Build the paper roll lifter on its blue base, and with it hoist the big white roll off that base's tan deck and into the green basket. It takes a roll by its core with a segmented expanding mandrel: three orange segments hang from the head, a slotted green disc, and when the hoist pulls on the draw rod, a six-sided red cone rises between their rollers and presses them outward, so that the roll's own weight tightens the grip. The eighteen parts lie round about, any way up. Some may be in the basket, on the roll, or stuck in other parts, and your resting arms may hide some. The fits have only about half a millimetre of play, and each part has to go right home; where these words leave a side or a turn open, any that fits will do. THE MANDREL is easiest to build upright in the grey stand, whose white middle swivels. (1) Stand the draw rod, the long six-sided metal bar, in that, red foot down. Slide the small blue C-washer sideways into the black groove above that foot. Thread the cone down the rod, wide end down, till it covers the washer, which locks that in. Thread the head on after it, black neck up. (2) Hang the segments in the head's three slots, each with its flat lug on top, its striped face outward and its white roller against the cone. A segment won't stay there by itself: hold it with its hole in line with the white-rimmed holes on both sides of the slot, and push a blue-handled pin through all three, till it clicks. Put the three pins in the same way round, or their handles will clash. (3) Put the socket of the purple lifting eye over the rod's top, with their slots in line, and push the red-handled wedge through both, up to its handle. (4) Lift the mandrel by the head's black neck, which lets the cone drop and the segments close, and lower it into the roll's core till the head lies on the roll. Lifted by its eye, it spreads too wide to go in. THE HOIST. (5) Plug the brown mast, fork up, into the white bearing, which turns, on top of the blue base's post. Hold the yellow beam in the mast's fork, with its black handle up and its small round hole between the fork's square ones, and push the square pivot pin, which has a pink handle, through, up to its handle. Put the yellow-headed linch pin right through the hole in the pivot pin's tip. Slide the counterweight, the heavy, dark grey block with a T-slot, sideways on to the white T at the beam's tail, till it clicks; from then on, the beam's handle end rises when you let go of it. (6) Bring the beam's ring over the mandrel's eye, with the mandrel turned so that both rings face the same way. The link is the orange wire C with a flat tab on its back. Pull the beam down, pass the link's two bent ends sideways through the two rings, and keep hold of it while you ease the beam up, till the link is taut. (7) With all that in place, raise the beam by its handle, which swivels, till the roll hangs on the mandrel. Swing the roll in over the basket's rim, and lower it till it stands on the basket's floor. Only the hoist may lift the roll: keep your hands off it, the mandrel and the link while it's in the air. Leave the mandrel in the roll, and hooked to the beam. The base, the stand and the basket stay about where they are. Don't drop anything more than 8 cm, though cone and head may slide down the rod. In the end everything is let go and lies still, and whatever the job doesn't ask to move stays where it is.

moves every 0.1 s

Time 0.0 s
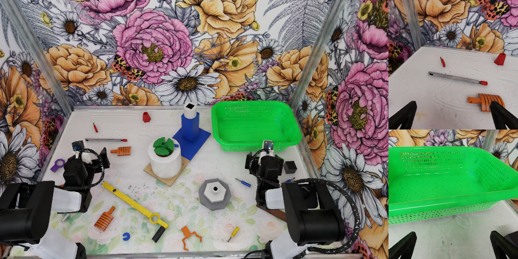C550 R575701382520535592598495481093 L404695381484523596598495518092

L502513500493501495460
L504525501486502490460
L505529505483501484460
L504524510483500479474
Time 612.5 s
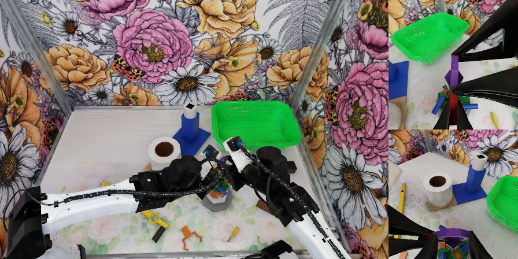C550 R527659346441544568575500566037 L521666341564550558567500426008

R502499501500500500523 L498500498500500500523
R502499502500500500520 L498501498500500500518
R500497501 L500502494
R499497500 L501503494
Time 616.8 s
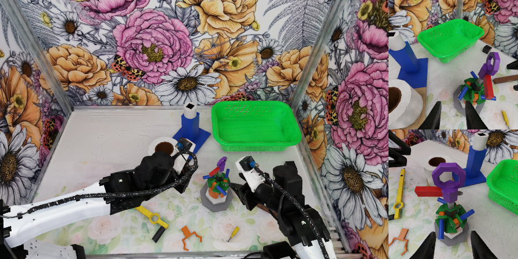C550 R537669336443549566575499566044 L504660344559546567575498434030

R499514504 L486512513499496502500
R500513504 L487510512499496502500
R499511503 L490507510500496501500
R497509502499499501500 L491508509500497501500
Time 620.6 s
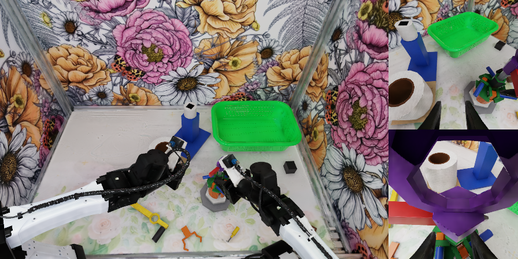C550 R527681345439549562572501570044 L497665349553549570580499440030

R501504503499502499500
R501504503
R502504502
R503503501
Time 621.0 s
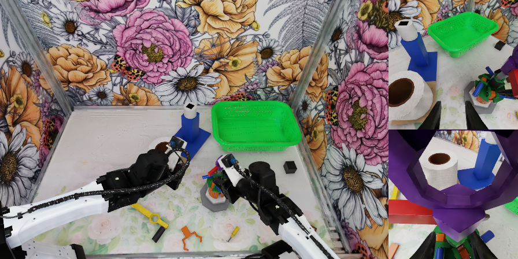C550 R526681346438548562572502570044 L497665349553549570580499440030

R504503501
R504503501
R504503501
R503503501
R503503500
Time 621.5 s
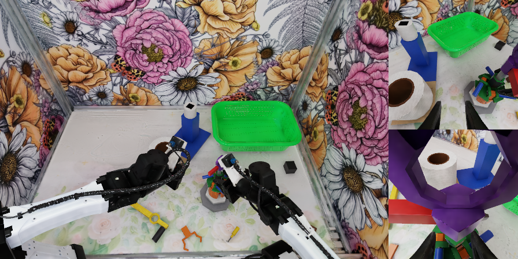C550 R526681346439549563572501569044 L497665349553549570580499440030

R502503500
R501503499
R501503499
R501503499
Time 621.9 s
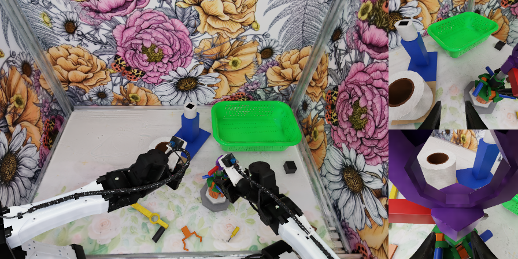C550 R526681346439549563572501569044 L497665349553549570580499440030

R501503499
R501503499
R501503499
R501502499
R501502499
R500502499
R500502499
R501502499
R500502499
R500502499
R500502499
R500502499
R500502499
R500502499
hold
R501502499
R501501499
R501501499
R500502500
R500501500
R500501500499500499460
R500501500499500499460
R500501500499499500477
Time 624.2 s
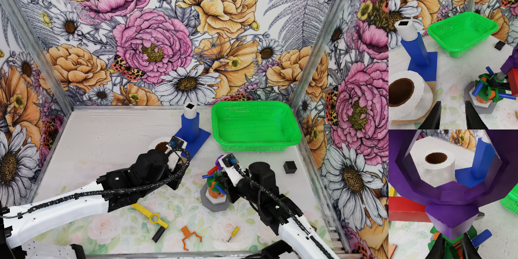C550 R527681346440549564573501568021 L497665349553549570580499440030

R500501499499499500479
R500501499499499499479
R499501498499499499479
hold
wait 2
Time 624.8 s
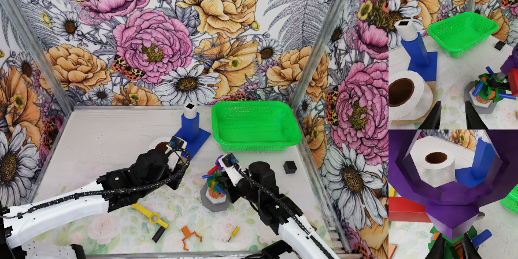C550 R527681346440549563573501568021 L497665349553549570580499440030

hold
L488502491500499503500
L475504483499497506500
L475504483499497506500
L469504477499497505500
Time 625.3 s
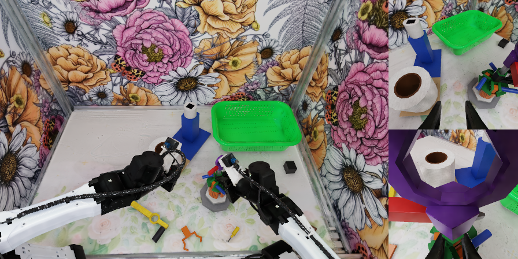C550 R527681346440549563573501568021 L492664347550550571581502442030

L467507473498499504500
L471511475497499504500
L472509475498500503500
L477510476498501502500
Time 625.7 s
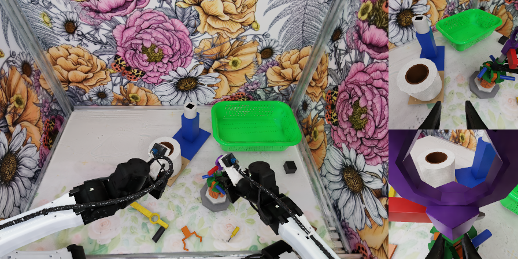C550 R527681346440549563573501568021 L484663340549550571581502442030

L477514475498501502500
L481512480498501502500
L485511483498501501500
L487511486498501500500
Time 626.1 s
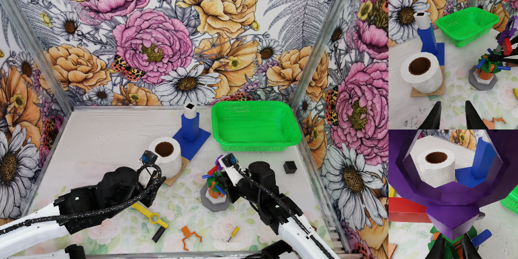C550 R527681346440549563573501568022 L479663335551550570581502441030

L488511486
L490510487499501500500
L492509488
L491510489499501500500
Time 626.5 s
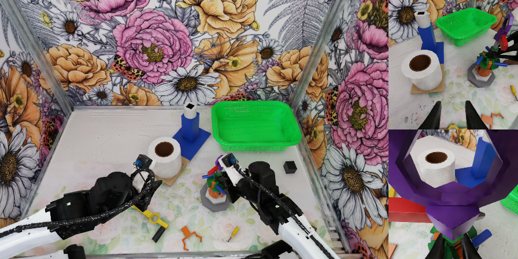C550 R527681346440549563573501568022 L477663332552548570580500440030

L490510490499500499500
L491510491
L494510493
L497510495
